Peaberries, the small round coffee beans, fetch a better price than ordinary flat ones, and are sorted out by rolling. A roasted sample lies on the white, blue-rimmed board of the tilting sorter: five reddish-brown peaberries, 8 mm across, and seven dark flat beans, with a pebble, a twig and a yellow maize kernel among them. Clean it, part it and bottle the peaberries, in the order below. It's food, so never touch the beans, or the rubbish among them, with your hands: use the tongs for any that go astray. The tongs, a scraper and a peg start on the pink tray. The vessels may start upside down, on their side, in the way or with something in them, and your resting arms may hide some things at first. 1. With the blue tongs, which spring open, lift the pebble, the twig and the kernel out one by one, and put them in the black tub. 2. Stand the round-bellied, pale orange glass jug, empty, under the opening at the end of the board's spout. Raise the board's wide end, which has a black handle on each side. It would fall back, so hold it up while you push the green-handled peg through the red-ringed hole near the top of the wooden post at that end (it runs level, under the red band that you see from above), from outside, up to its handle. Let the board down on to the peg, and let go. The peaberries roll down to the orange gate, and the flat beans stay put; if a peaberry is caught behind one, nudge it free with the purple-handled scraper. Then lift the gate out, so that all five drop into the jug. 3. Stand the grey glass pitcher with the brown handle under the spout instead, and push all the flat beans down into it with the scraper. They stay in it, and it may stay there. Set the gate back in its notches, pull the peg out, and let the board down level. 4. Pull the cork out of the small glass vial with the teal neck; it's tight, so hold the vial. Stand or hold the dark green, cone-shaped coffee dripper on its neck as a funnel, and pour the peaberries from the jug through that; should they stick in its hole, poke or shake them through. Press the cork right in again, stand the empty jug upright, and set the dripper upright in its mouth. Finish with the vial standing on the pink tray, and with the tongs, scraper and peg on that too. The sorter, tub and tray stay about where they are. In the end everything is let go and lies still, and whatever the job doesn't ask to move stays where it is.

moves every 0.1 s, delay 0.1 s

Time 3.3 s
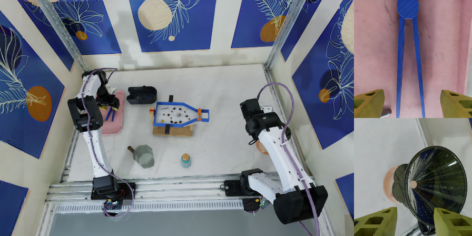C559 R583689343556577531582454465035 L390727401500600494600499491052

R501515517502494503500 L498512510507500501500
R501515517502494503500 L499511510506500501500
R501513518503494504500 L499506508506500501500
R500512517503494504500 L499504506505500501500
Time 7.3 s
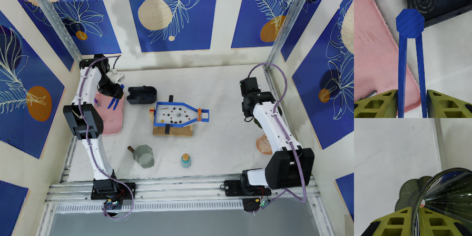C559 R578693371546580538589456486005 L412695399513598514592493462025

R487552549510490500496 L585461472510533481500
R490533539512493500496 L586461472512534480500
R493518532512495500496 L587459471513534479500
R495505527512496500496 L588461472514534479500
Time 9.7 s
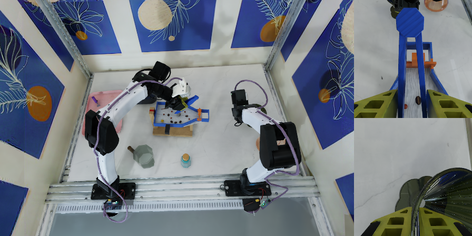C559 R575716385543576549589455491005 L499680373577564495493500400025

R498503501
R498503501
R498503501
R498503501
R498503501500499501540 L501500497501499501500
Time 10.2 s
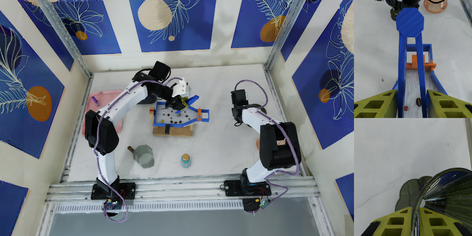C559 R575717385543576549589455491005 L500680373577563495492501400025

R498503501500499501540 L503499493
R498502501500499501540 L503501494
R499497501501500501540 L502500496503499500500
R495487497502500500540 L500499500504498500500
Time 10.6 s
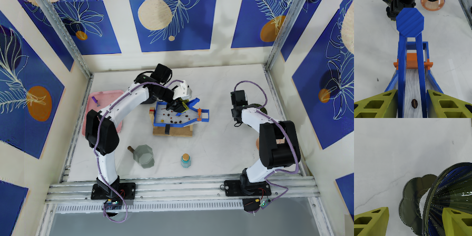C559 R574718384542577548590456493061 L500683372577564492491499400025

R491478491502500500522 L499499502504498500500
R488458479503504501507 L500497502504498499500
R489437469506508502500 L500497502505498499500
R502431457513521504500 L499499502504498499500
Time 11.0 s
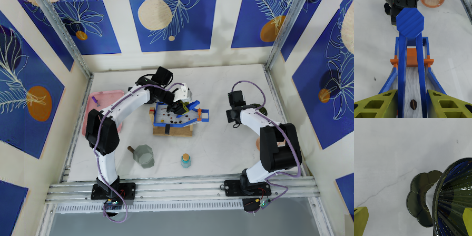C559 R570715381539578548591458495092 L500687371576564492491498400025

R516436447518533505500 L499497502504498499500
R527456436519542506500 L500495502505498499500
R531471431519546506500 L499496501504498500500
R532486428519547506500 L498494501503498500500
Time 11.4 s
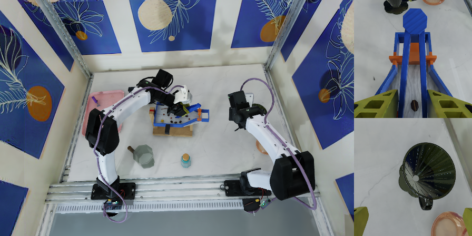C559 R570697369544573552589471466092 L501690372577564492491499400025

R534496425519548505500 L498493501503498500500
R535506427519547504500 L498492500503497501500
R534512431520546504500 L498492500503497501500
R529516445517537501500 L497491500502497501500
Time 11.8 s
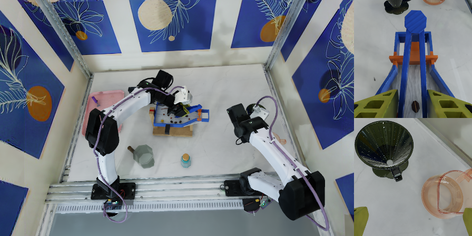C559 R575699350556571543569489428092 L501691372577563493491500400025

R524516459513529499500 L497491500502497501500
R519506475509519496500 L498491500
R515497485507512495500 L498493500
R513490491505506494500 L499496500
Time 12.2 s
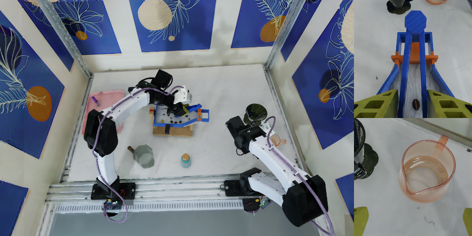C559 R579706340562570535548501412092 L500689372577564495493502400025

R512490491502504493500
R512490491501503493500
R512491491501502493500
R511492492500501493500
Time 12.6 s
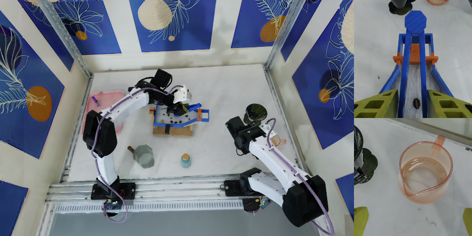C559 R580705340563569535545504411092 L500688372577564497493502400025

R508494493499501494500
R505497495498501496500
R502499497
hold
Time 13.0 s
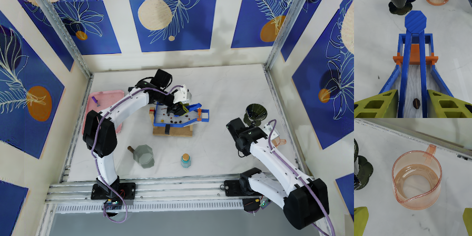C559 R582704338567565534544502410092 L500688372577564496493502400025

hold
hold
R499501502
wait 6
R499500502
R499500502
R498500502
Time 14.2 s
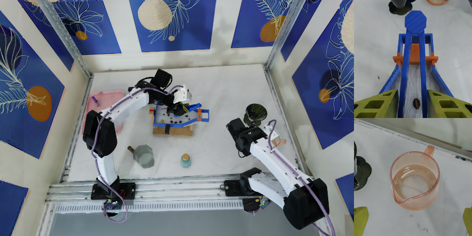C559 R582703338568565534544502410092 L500688372577564496493502400025

R499500501
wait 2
L502500498
L503501497
L504502497
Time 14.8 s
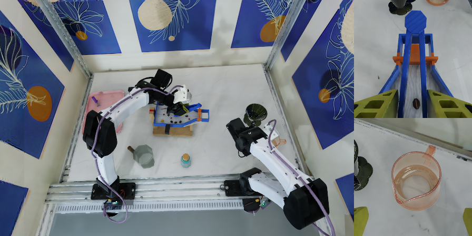C559 R582703338568565535544502410092 L500688372577564496493502400025

L504503498
L504504499
L504506501
L504506502
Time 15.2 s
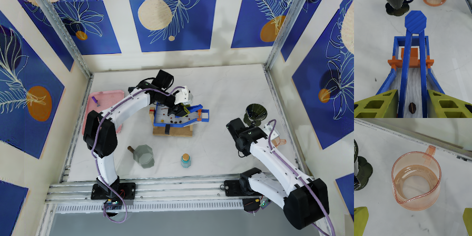C559 R582703338568565535544502410092 L502689370577564495492502400025

L505506503
L505505505
L504505505
L503504506
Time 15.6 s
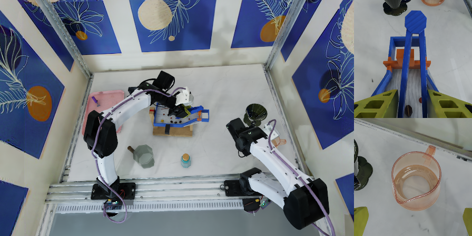C559 R582703338568565535544502410092 L502689369576564494492501400025

L502504506
L502504507
L502504507
L502504506
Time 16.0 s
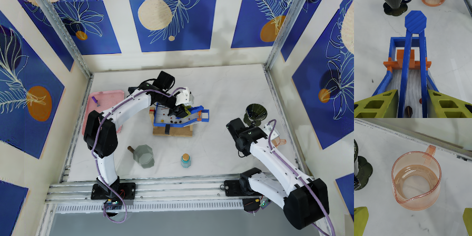C559 R582703338567565535544502410092 L503689369577564495492501400025

L501504504
L501504503
L500503502
L500503501
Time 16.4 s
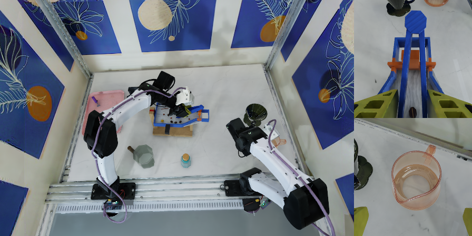C559 R582704338567565535544502410092 L503690371577564496493503400025

L500502500
hold
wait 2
L500500500500501500491
L500500500500501500491
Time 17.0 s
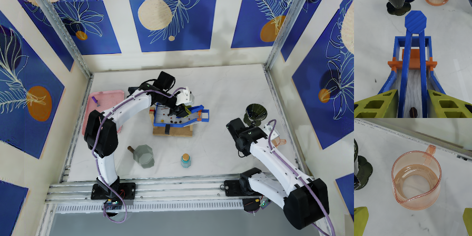C559 R582704338567565535544502410092 L503690371577564496493502400023

L500500500500501500494
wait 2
L500498500
L500498499
L500498500
L500498500
L500498499
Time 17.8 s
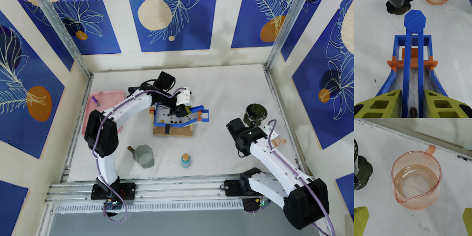C559 R582704338567565535544502410092 L503691371577564496493502400018

L499488499
L499478499
L492460507500498498500
L483449514499497497500
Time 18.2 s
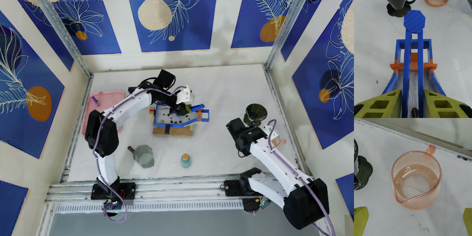C559 R582704338567565535544502410092 L503687371577564496492503400018

L466454529498494495500
L450465542496491494500
L440485548495489493500
L440497550494490492500
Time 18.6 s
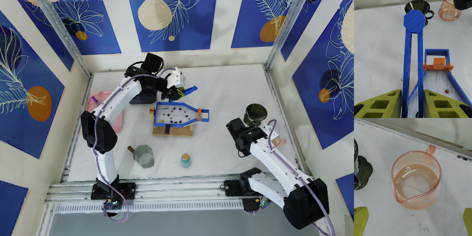C559 R582704338567565535544502410092 L493671384581558506502508400018

L445508548495491490500
L449513549497492489500
L452522548499493488500
L455527551502493488500
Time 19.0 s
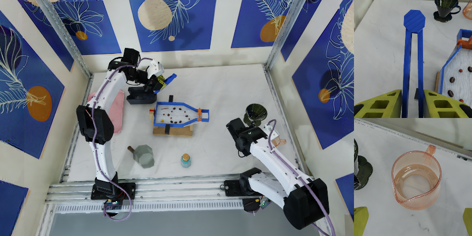C559 R582704338567565535544502410092 L472675402583554514517500401018

L462530547505494489500
L467532542505495490500
L476528531505497491500
L482526525504498492500
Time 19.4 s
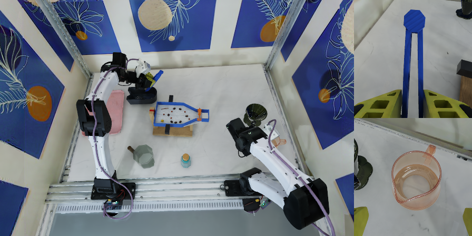C559 R582704338567565535544502410092 L457687417585547523527499404018

L488520517503498493500
L490516514502498494500
L491515512501498494500
L491515512501498495500
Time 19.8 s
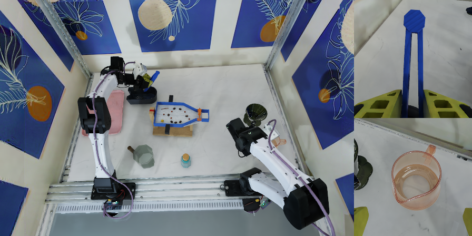C559 R582704338567565535544502410092 L453694423586542527529501404018

L492520508500499495500
L493522506499499496500
L496524503498499496500
L497524501498499497500
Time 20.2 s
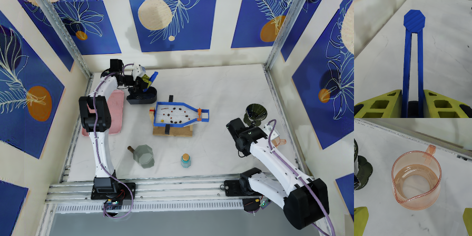C559 R582704338567565535544502410092 L451699426587540528530502405018

L498525500499500497500
L498524500
L498525500
L498525499
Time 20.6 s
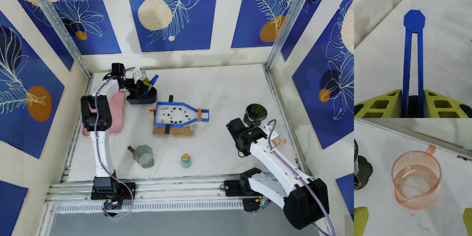C559 R582704338567565535544502410092 L450705426587540528530501405018

L498523499
L498521499
L498514500
L498509499
